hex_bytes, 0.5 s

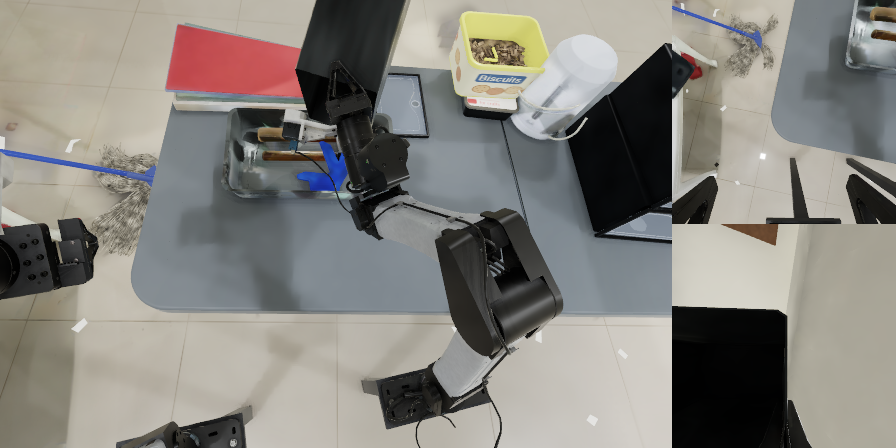R 40 411 461, -30 -36 89, -15 -90 -41, 3. L -301 406 135, -12 87 48, 98 3 21, 94. Camera 724, 8 91 41, 100 -9 0

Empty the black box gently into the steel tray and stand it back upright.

628956673C15666A5FFFF800800800800800800000
